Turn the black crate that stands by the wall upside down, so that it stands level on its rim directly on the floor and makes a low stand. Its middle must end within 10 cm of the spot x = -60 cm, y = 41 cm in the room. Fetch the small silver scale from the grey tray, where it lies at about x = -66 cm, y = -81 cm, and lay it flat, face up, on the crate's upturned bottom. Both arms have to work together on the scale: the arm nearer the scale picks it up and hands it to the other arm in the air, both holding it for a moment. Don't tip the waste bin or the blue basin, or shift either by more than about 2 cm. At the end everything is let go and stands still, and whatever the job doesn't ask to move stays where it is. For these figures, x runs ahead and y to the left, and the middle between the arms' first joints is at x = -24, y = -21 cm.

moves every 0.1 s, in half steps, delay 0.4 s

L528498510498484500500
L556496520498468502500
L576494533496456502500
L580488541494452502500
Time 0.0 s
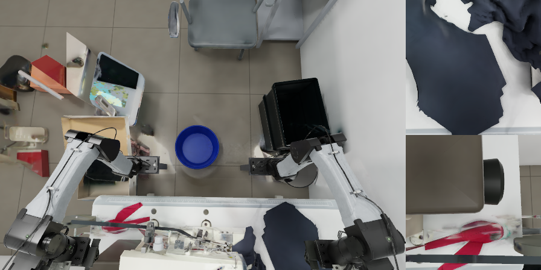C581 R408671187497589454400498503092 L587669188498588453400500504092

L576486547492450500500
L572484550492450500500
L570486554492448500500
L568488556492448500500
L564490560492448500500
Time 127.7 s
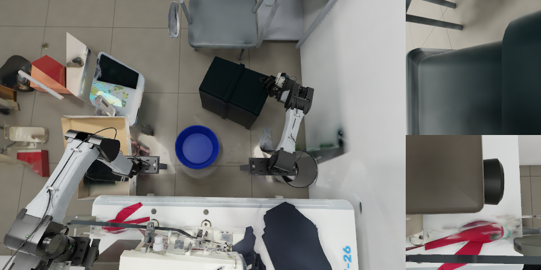C581 R408671187497589454400498503092 L593819387452559565556578471089

L480496460492480518500
L474492444492474524500
L472482446496470526500
L474476446498468528500
L476470450502468528500
L474464482512476518500
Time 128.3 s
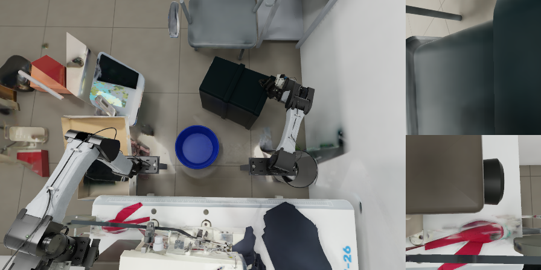C581 R408671187497589454400498503092 L591820383447560560553579469089

L466468502516484510500
L460474506510490508500
L448476502504492508500
L438476498500494508500
L436472502498496510500
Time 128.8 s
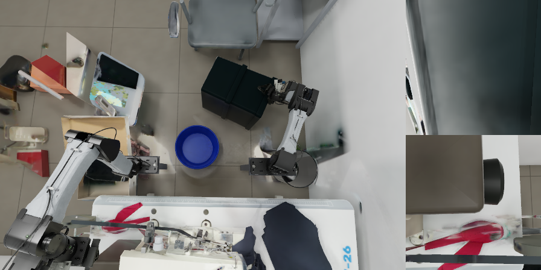C581 R408671187497589454400498503092 L588819373431554547546584471089

L442464512496498508500
L440464516496496508500
L430464520496492508500
L428464524498490508500
L428464528500490506500
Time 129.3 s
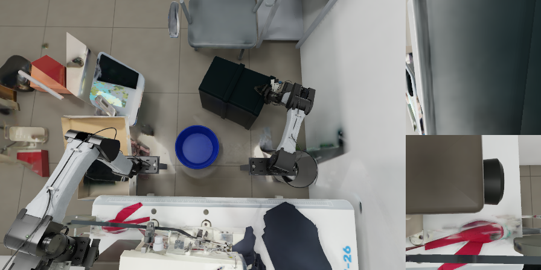C581 R408671187497589454400498503092 L583819373430552549546585476089

L430466530502490504500
L432466530502490504500
L434466530502490504500
L436466532504490506500
L436464536504490506500
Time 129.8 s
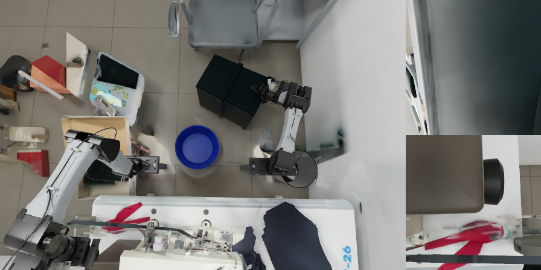C581 R408671187497589454400498503092 L577818374429553547545585473089

L436464538506490506500
L434464540506490506500
L434464540508490506500
L434466538506490506500
L434468536506488506500
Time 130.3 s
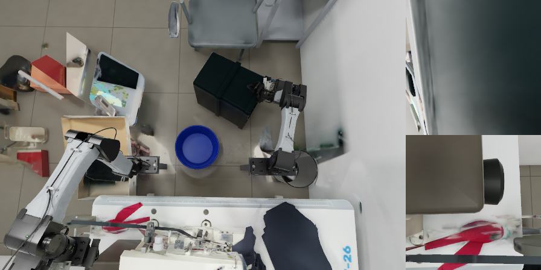C581 R408671187497589454400498503092 L571818376429554545546584472089

L432468534506488506500
L430470532506488506500
L428472528504488508500
L426472527504488508500
L424472525504488508500
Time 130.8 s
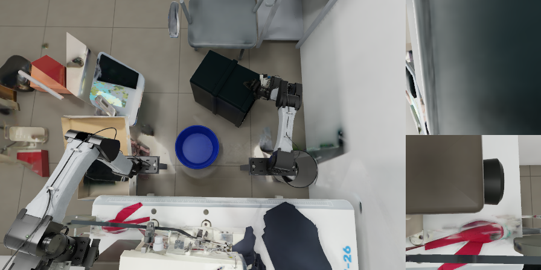C581 R408671187497589454400498503092 L566817380429554545547584473089

L422474523504486508500
L422474521504486508500
L432476516504486508500
L442476510504488508500
L466484504504488510500
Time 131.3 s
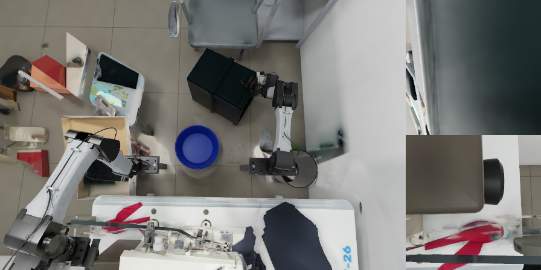C581 R408671187497589454400498503092 L562817384429555545548584473089

L480490500502488510500
L486490500502488508500
L492488498504488508500
L498486500508490506500
L504488500508492506500
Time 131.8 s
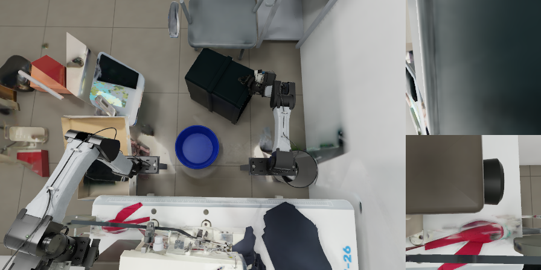C581 R408671187497589454400498503092 L558816386429554545548584474089

L510490498506494506500
L512492498504494504500
L514494498502496504500
L520494500
L516494500
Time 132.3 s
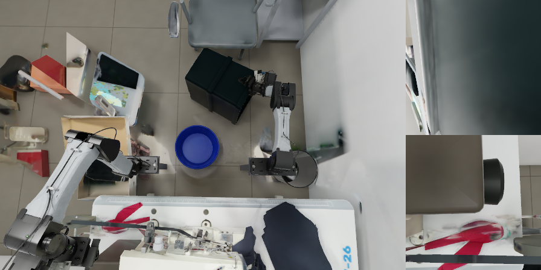C581 R408671187497589454400498503092 L559817385426553542547585476089

L510494500
L504492502504496502500
L500490502504496504500
L500490502504496504500
L500490502
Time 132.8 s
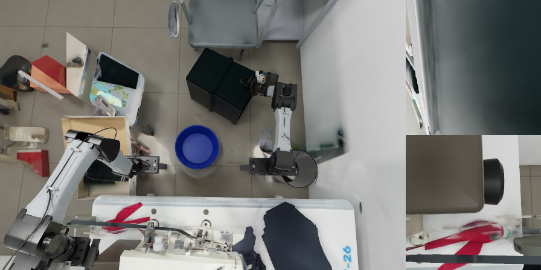C581 R408671187497589454400498503092 L561818385426552541547585476089

L500490502
L502494502
L502496502
hold
hold
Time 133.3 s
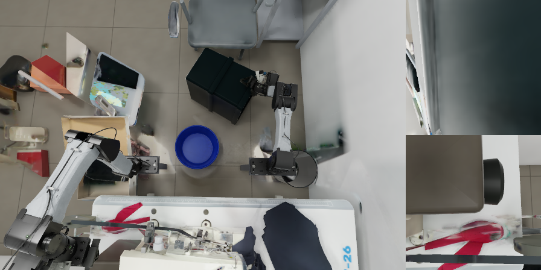C581 R408671187497589454400498503092 L561818385425551541546586477089

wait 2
L506504490498506492500
L512508480494514484500
L518512470490520478494
L524500480490524474493
L528480502496524474491
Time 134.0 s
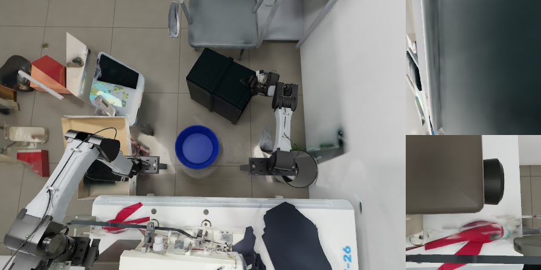C581 R408671187497589454400498503092 L561817385424550541546586479089

L528470514498524474495
L522474516498522478500
L514478514498516484500
L510482510498514486495
L510480508498514486495
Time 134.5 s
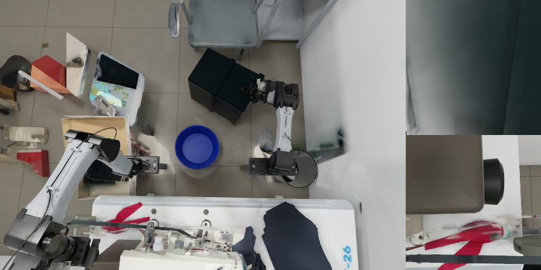C581 R408671187497589454400498503092 L564823375434561544552579469080

L510478508498516484500
L512476510498516484500
L508474516500514486500
L506472520502510490500
L506470522502508492500
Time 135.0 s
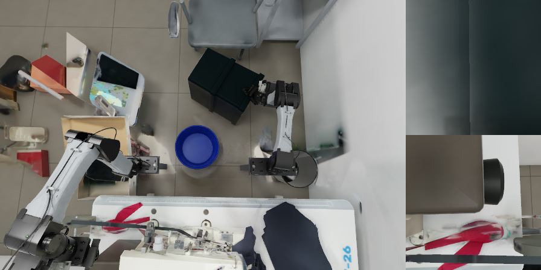C581 R408671187497589454400498503092 L567824373443567547556574464075

L504470522504506494500
L502468524504506494500
L502470522504506496500
L502474522504504496500
L502484514
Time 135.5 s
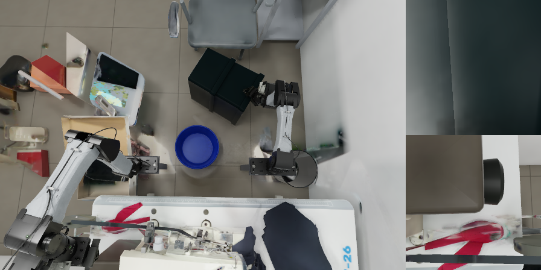C581 R408671187497589454400498503092 L568825371448570548559571460075

L500496502
L498504494
L498504494
hold
hold
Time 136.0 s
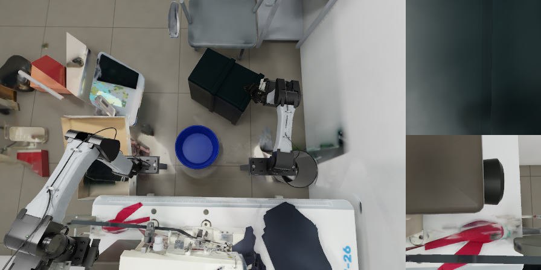C581 R408671187497589454400498503092 L568820375450570551559570461075

hold
L506508494500500500494
L514514490500500500494
L514514488498500500495
L516518484498500500488
L516522482498498500488
L520526480498498502492
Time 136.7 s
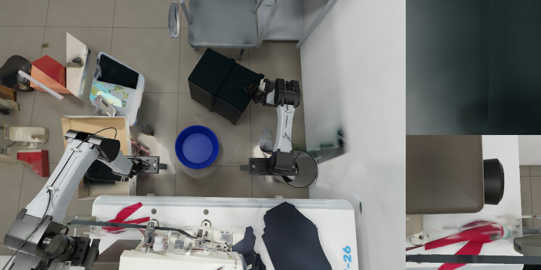C581 R408671187497589454400498503092 L568820375451571551559570460071

L518526480
L518528478498498502488
L516532476498498502494
L516532474498496502493
L512532476
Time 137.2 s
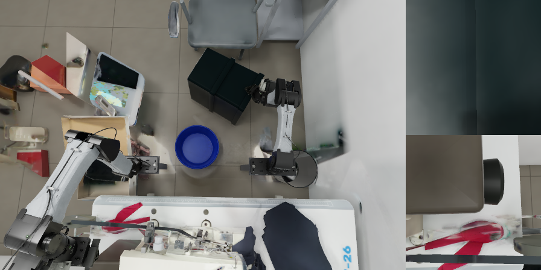C581 R408671187497589454400498503092 L569821375452571551560570460056

L508530478498496504488
L504530478498496504488
L504528480496498504488
L502526480496498504488
L504528480496498502488
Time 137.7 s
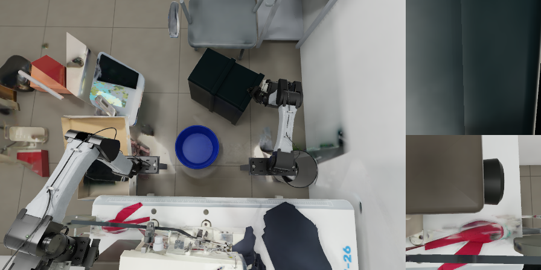C581 R408671187497589454400498503092 L572821374452571552560570461042

L510532476494502498488
L514534474492502494488
L512534476492504490494
L510532478492504490494
L508530480492504490494
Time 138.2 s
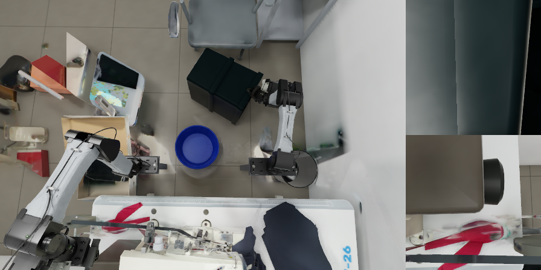C581 R408671187497589454400498503092 L570820375447567552557573464030

L508528480492504490504
L510526482494504490500
L510526484494504488500
L510526484494504488500
L512526484494504488500
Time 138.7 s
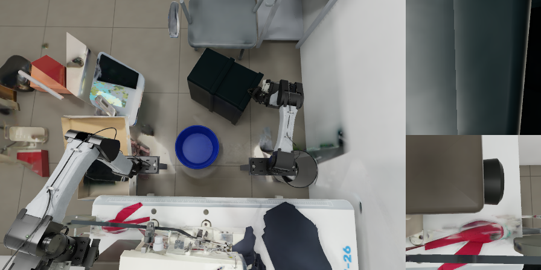C581 R408671187497589454400498503092 L571821374445566552556575464029

L512526484494504490500
L512524484494504490500
L512524486494504490500
L510524486494504488500
L510524486494504488500
L510524486494504488500
L510524486494504488500
L510524486494504488500
L510524486494504488500
L510524486494504488500
L496520488494506488490
L484516490494506488490
L476516484492508490490
L470514480490510490490
L464502476490512490490
L460492470488512490490
L472496456488514492490
L484500444490512494490
